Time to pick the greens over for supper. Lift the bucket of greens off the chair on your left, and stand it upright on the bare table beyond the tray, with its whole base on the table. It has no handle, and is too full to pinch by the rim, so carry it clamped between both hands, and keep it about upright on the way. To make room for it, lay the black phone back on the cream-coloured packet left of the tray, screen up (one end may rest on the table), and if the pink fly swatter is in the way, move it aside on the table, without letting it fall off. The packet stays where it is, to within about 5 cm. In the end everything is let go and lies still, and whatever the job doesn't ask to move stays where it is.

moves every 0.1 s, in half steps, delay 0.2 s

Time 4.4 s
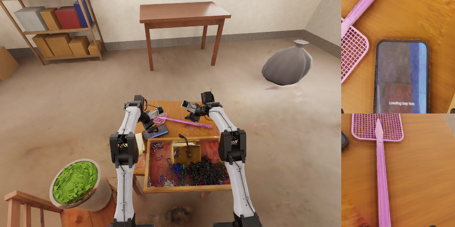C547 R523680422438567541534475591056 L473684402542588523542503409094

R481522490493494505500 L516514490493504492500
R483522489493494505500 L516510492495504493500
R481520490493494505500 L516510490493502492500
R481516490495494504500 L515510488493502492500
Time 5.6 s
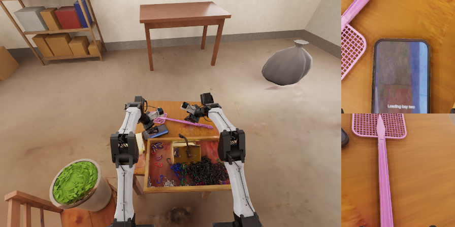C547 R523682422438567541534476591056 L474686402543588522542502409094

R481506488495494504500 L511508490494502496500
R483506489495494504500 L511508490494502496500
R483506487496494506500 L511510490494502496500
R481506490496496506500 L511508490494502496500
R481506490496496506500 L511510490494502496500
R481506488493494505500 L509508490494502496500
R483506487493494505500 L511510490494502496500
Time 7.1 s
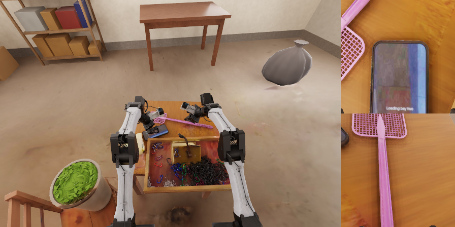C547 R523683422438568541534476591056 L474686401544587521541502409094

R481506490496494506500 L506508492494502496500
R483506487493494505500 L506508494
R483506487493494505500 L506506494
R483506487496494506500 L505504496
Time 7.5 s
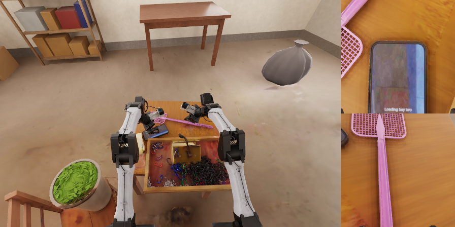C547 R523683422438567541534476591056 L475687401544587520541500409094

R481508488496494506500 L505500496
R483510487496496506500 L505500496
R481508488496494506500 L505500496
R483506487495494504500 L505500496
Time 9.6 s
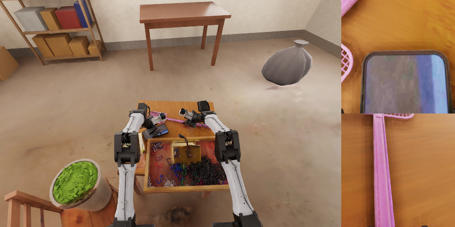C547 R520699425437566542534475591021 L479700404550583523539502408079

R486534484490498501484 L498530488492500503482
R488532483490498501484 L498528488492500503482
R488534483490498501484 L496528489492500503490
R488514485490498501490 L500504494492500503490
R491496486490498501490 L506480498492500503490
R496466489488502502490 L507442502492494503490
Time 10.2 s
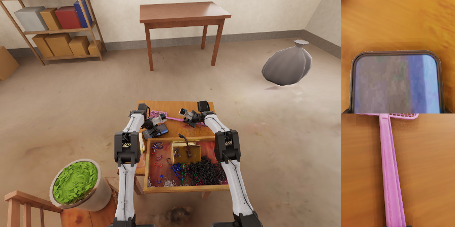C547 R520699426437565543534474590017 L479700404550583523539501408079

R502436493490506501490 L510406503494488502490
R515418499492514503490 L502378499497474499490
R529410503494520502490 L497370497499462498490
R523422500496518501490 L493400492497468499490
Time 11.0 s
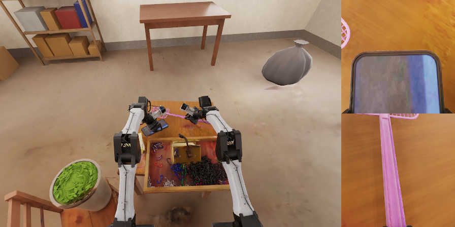C547 R523690426441568544541479588017 L479688404545586524553495415079

R499458496 L500440506511496500490
R497458497 L501438510513496500490
R497456499 L501440510513496500490
R497456499 L501440510513498500490
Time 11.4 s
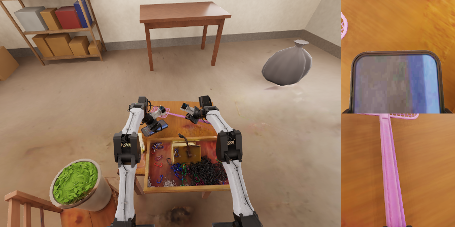C547 R524690426442569544542479588017 L479688404545586523554494416079

R499456498 L501440510515498499490
R497456499 L501440510515498499490
R497456499 L503440509515498499490
R497456499 L501438510515498499490
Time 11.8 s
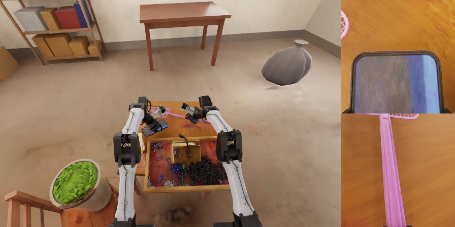C547 R524690426442569544542479588017 L479688403545586523554494416079

R497456499 L502436512515498499490
R497456499 L502434512515498499490
R497456499 L502434512515498499490
R497456499 L502434512515498499490
R497458499 L502434512515498499490
R496464499 L502434512515498499490
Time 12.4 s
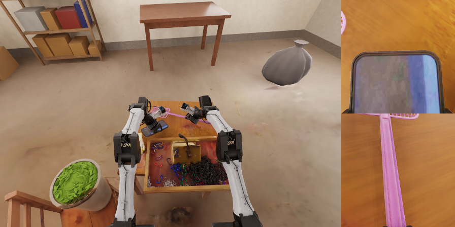C547 R524689425442569544543480588017 L479688403545587522554494416079

R496480499 L502436512515498499490
R497496499 L501444510513500500490
R499504498 L501466508508500499490
R499504498 L501490504
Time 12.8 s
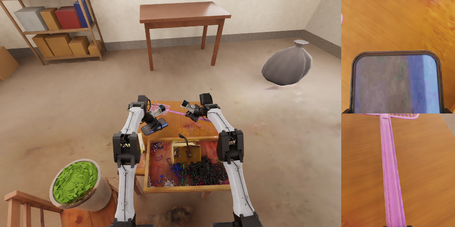C547 R524684426442567546543478587017 L479682404545585527555498416079

R499504498 L501504497
R497504499 L501506497
R497504499 L499506498
R497504499 L499506498
R511506500499502503490 L491506493500492500490
R522506501499508503490 L481504488502482499490
R537508502499514503490 L464502483506468498490
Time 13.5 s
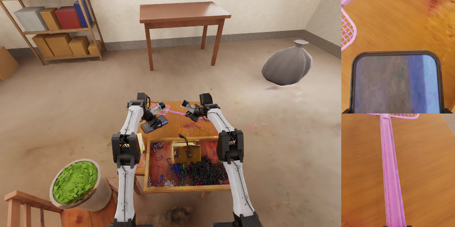C547 R524684426442567546543478587017 L479680405545585528555499417079

R551502507503520501490 L452492489514458497490
R561494517506526500490 L442488499520452497490
R565490522508528499490 L432486507522446496490
R564492524508528499490 L427490511523442498490
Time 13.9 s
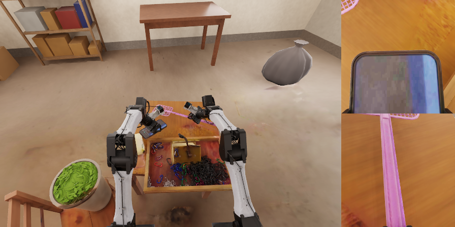C547 R531687424446569547551482584017 L476681396541585533567497426079

R563498522508528499490 L429494508520442497490
R557514518508526499490 L429496504520442497490
R552524516506524500490 L429494504520442497490
R533534516506516500490 L426492501521440499490
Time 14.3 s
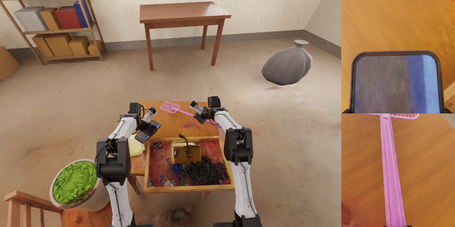C547 R541688425453569555562481576017 L467680392531583547584500446079

R519538517508510499490 L426490501521440499490
R507538514508506499490 L423490499521440499490
R504546511506504500490 L423490498521440499490
R501548508 L420492496522440501490
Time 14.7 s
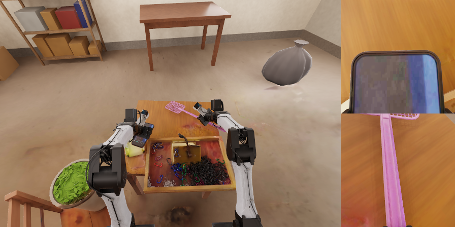C547 R546692426457568559567480572017 L458679388517580557596501471079

R500552506 L420492494520440502490
R501560504 L421494492520440502490
R501568502 L418494491520438502490
R500568500 L428516494520446502490
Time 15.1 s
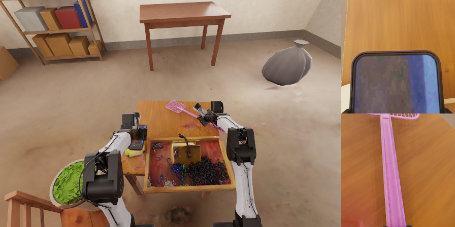C547 R546693428457566562567477570017 L450679384502577564600500496079

R501568497493500498490 L438532499518456502490
R501568496493500498490 L451534505516468503490
R500566494491500499490 L463536509512478504490
R500564494493500498490 L470534513512484504490
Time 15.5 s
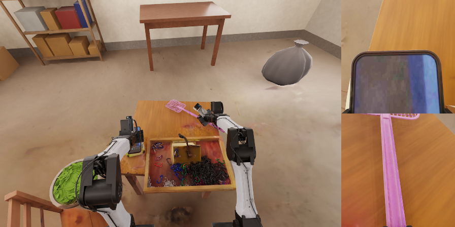C547 R546693428457565563568477570017 L443682381489575566599499517079

R502564493493500498490 L475540513508488506490
R501564496493500498490 L477550508504490505490
R502564493491500499490 L479546505501492504490
R501564496493500498490 L479546501501492504490
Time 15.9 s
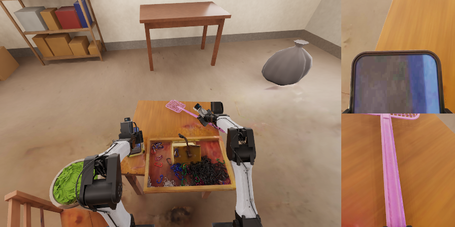C547 R546693428457565563568476570017 L442683382487572568598499520079

R501562496493500498490 L480544498502492506490
R500564494493500498490 L482546498502492506490
R501564496493500498490 L482548496501494504490
R500564494493500498490 L482546498499494504490
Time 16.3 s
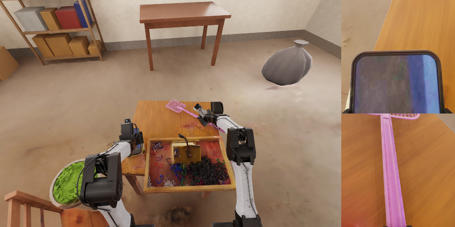C547 R546693428457565563568476570017 L442686381487572569598498521079

R502564493491500499490 L483540500501494504490
R502564493491500499490 L482534502501494504490
R502564493491500499490 L484532502501494504490
R500564494491500499490 L484532502499494504490
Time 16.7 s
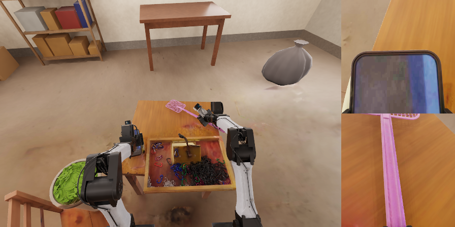C547 R546693428457564563568476570017 L442687381487572569598498521079

R500564494491500499490 L484532502499494504490
R500556494493500498490 L484534502499494504490
R501542496 L484534502499494504490
R501534497 L484532502499494504490
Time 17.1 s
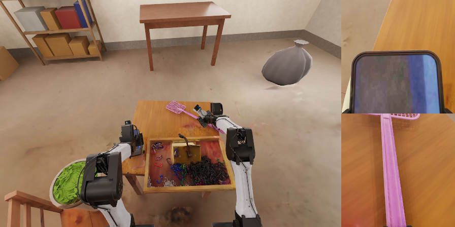C547 R546697428457566562567478570017 L442687381487571569598498521079

R501534497 L483532500499494504490
R501534497 L484532502499494504490
R501534496 L484532502499494504490
R501534497 L484532502499494504490
R501534496 L484532502499494504490
R501534496 L484532502499494504490
R501534497 L485528499499494504490
R501534497 L487516498
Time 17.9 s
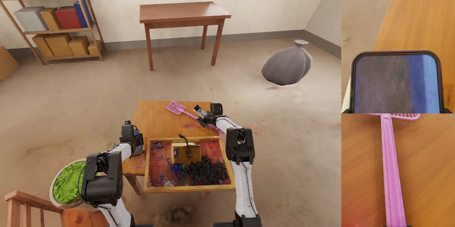C547 R546697428457566562568478570017 L442689381486572568598499521079

R501534497 L490502501
R501534497 L492502501
R501534497 L492502501
R501532496 L494502500
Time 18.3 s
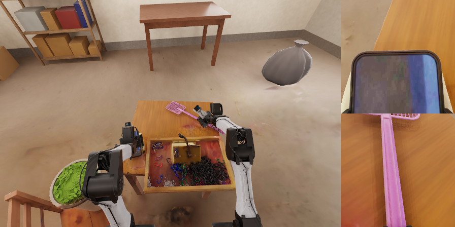C547 R546698428457566562568478570017 L441691381484571568597500522079

R501526496 L494502500
R501520496 L496502501
R501520496 L496502501
R501520496 L496502501
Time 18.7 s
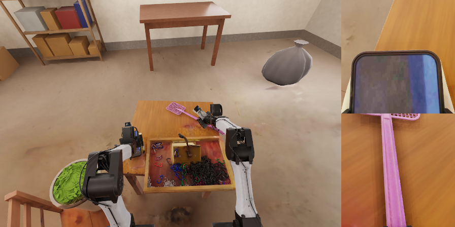C547 R546699428458566562568477570017 L441691381484571568597500523079

R499520496 L496502501
R501520496496500499529 L496502501500498500517
R501520496496500499529 L496502501500500500517
R501520496496500499523 L496502499500500500514
R499520496 L498506494
R501518496 L499510492
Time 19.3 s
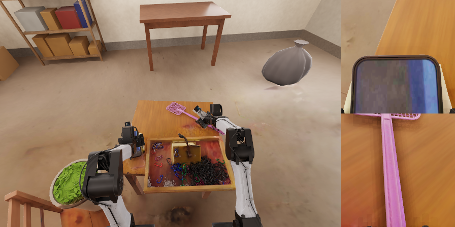C547 R546699428458566562568477570044 L440690382483570570597500523094

R501518496 L501512491
R506496487 L503498484494500500500
R512472479 L505482477494500500500
R513436464 L507456466494500500500
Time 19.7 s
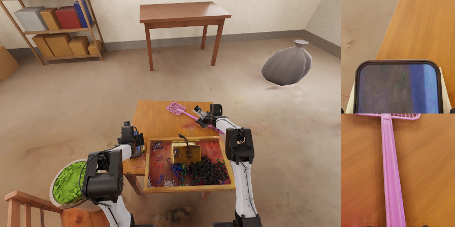C547 R546699428458566562568477570044 L440690382483569570597500524094

R510400450496496501500 L508430457493500498500
R483368451498494507509 L498416448494500496500
R454340459504490511509 L489422438492498494500
R432356463503488516514 L472444440488496491500
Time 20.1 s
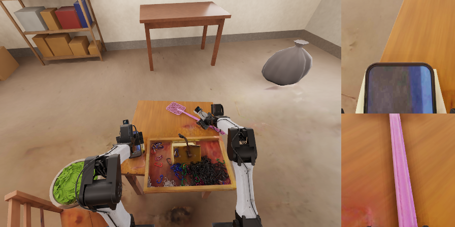C547 R547693422458569559568481571048 L440680379482567572597500524094

R416382460500486517510 L465462444487496488500
R409404460496486518505 L464472451488498485500
R432424469496490514500 L482482462490502489500
R438410475499490515509 L484478465492502488500
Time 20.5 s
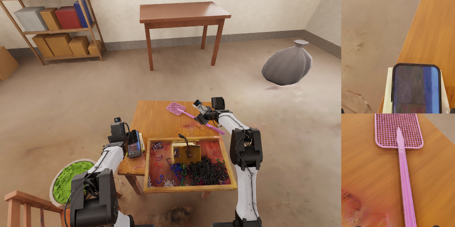C547 R538679418452566558566484573062 L432671373480568571595497531094

R437392478503492516509 L478472467495502487500
R426376475505490520506 L464464464497500486500
R434386476506490517500 L474468469498502488500
R431388473506488517509 L480468469498504488500
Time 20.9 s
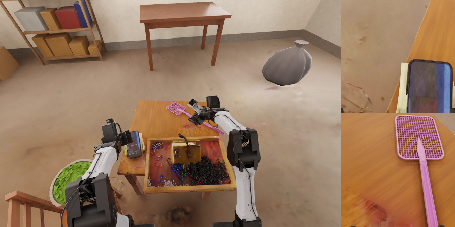C547 R530674416448566554565490576071 L425668369480569569593492535094

R432392471504490518509 L482468468498506488500
R425390467502490518505 L471466461497504486500
R436398469503490516500 L480470467499504490500
R430396465504488518507 L484470465500504489500
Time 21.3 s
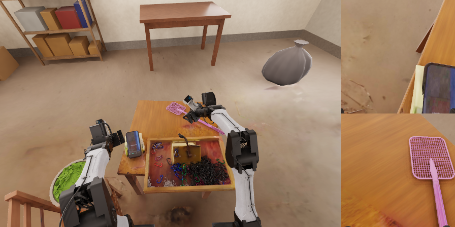C547 R521667413442564551562494578079 L417664365481570569591487539094

R429398461502488518507 L486474460502504487500
R420396458501488521500 L476470456502502487500
R432404465502490518500 L483472464502504489500
R428408460502488518505 L488472466502506489500
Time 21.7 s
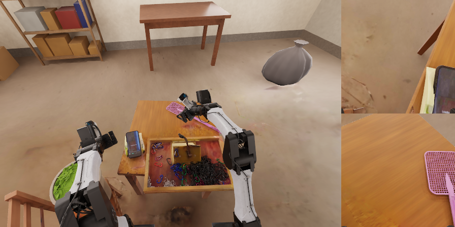C547 R511661410437561548559499580086 L410661360480569570589482542094

R427412456500488519505 L489472462504506488500
R419408452498486520500 L479472452506502487500
R432412458502488518500 L490474461505504490500
R429418455500486519500 L496474463507506489500
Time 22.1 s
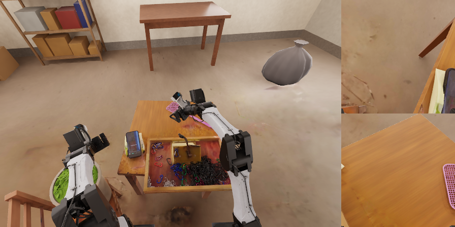C547 R500657406431559543556505583090 L402659354480568571586478546094

R428434451498486518500 L494478460508506487500
R418432448497486520500 L485478450508502487500
R432434456500486517500 L494480460507504489500
R427440456500486519500 L501482461507506489500
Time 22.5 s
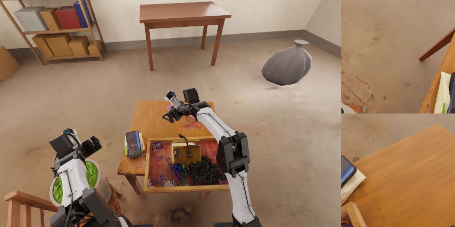C547 R490653401426556537551511585090 L396656348479565573583472549094

R428446458498486520500 L500484458509506488500
R418454453497486520500 L490486446510502486500
R430458459498486518500 L500490458509504488500
R428466458498486518500 L508494461511506488500
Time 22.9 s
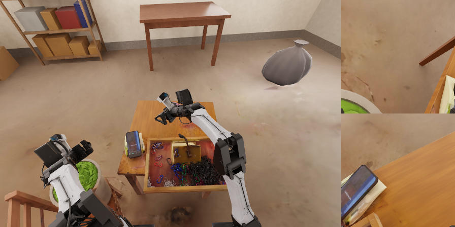C547 R479650395421553532546517587090 L389654341477562575580468551094

R426474458496486518500 L508496457511506488500
R418482455494484519500 L502498446512504487500
R431490461493486515500 L507498459511504488500
R430500457490484514500 L512498462513506489500
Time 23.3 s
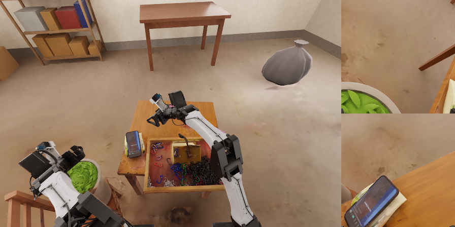C547 R469647389416548526540521589090 L384653334475559577576463553094

R430502457490484514500 L511500460513506489500
R419498452489484517500 L504500450516502490500
R432490458493486515500 L508496461514504493500
R431488454493484515500 L511498464515504495500
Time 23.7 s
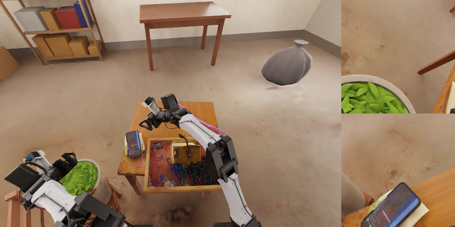C547 R459651383413545518534528590090 L380654325473556578572457555094

R430484453493484515500 L512498462518504496500
R423488449493482515500 L505500449520502495500
R435488455495486515500 L509498465518504496500
R435490449492484513500 L512498468518506498500
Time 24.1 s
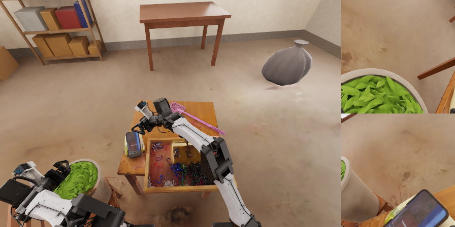C547 R448652375410542510526535590090 L376655315469552580567452557094

R436490446492484513500 L515504465519506500500
R431496442490482514500 L513512453521502499500
R442496450491484512500 L514508467518504498500
R440492445491484512500 L515506471519506500500
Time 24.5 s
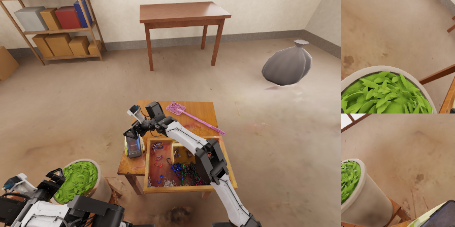C547 R440654369408539503520540590090 L374657308465547581564449557094

R440488443492484513500 L513506470520506502500
R433488437490482514500 L511516458523502498500
R445488445494484513500 L513516470518504496500
R445492441491484512500 L515512482516506498500
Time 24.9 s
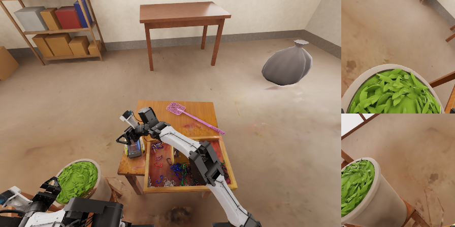C547 R431656361407536495513546588090 L372658300460540582563446556094

R445494439491482512500 L517506488516508498500
R438496433489482512500 L515510482518506498500
R450494443491484512500 L517510488516506497500
R450496437491484510500 L520506502511508496500
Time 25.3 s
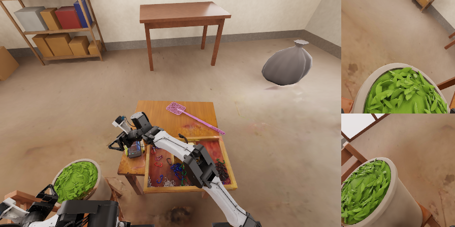C547 R423658352406533487506551586090 L371660295458536583561444556094

R452490441491484512500 L523500511509510497500
R450490443491484512500 L521498512509510497500
R453492445493484511500 L521500512509510497500
R466490457494486508500 L521500512509510495500
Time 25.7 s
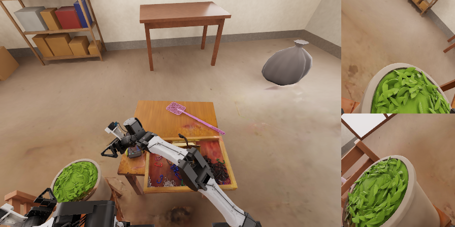C547 R416660344407529480499556583090 L371661293457535583561443555094

R473488465496488508500 L523502511509510495500
R477486470496490508500 L523504511508510493500
R477486472496492508500 L523504511508510493500
R479490469496490508500 L522504509508508493500
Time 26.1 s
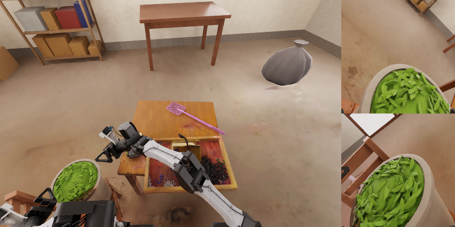C547 R412661339407527475495558581090 L371660293457534584562444555094

R479490469498490507500 L522504509508508493500
R480490473498490507500 L520504510508508493500
R482488474498492507500 L522504509508508493500
R482488474498492507500 L522504509508508493500
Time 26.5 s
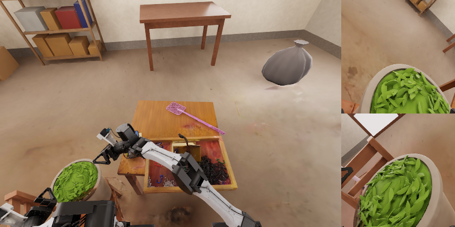C547 R409662336407526472493560580090 L371660293457534584562444554094

R486488477500492506500 L522504509508508493500
R489488481502492506500 L523504511508508493500
R492488484502494506500 L522504509508508493500
R493486487502494506500 L520504508506508494500
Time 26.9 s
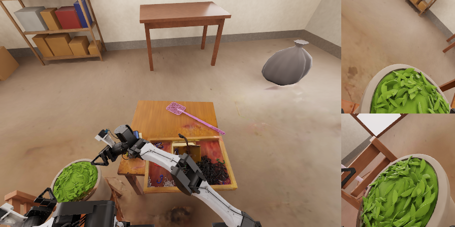C547 R408662335408525471492561579090 L371660294458533584563444554094

R493486487502494506500 L518504509506506494500
R493488487502494506500 L515504507506506492500
R493488487502494506500 L515504507506506492500
R493488487502496506500 L515504507506506492500
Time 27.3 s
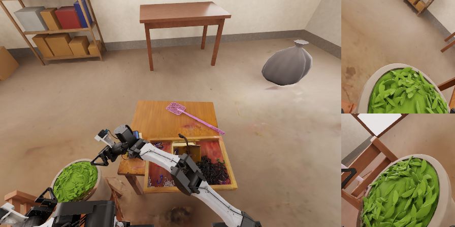C547 R408662335408524471491561579090 L371661294458533585563443553094

R493488487502496506500 L515504507504506492500
R493490487501496504500 L515502507504506494500
R495492487501496504500 L515502507504506494500
R495492487501496504500 L515502507504504494500
R495492487501496504500 L515502507506504494500
R495492487 L515502507506504494500
